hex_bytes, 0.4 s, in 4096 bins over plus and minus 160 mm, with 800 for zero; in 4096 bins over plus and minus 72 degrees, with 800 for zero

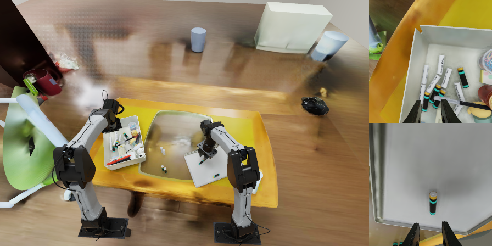R 128 832 401, -15 98 -15, 67 0 -74, 28. L -408 742 532, -37 87 34, 87 18 46, 25. Camera 887, 2 79 62, 100 -2 0

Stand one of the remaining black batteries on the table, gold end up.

7FF8058027FC7FE807B45800800800800800800BDB
